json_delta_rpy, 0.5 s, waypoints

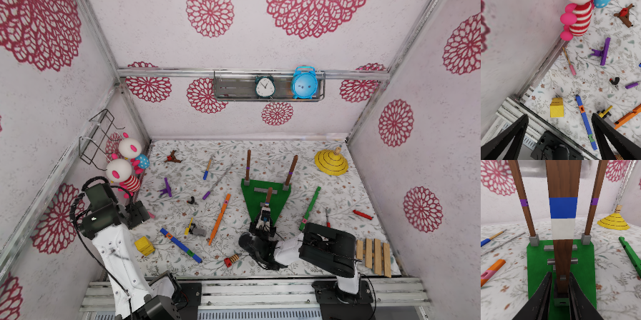R 285 -38 71, 97 -19 -13, -19 -98 -1, 23. L 194 446 208, 34 25 -91, 58 -81 0, 92. Camera -93 83 909, 62 -3 -79, -2 -100 2

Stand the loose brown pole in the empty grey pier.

{"right": {"position": {"x": -3.1, "y": -1.6, "z": 1.8}, "rotation": {"roll": -0.2, "pitch": -0.4, "yaw": -0.7}, "grip": 0.21}, "left": {"position": {"x": -0.1, "y": -0.1, "z": -0.2}}}
